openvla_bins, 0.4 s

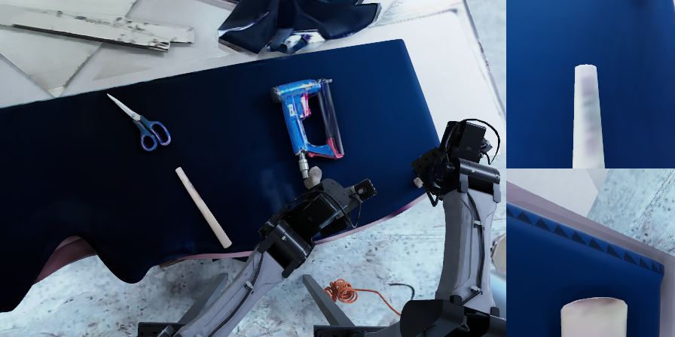R 430 13 796, 34 1 94, 56 80 -21, 24. L 198 70 735, 65 -18 74, 45 87 -19, 15. Camera 931, -3 -16 -99

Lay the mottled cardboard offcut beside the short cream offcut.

128 128 128 128 128 128 0 128 128 128 128 128 128 0
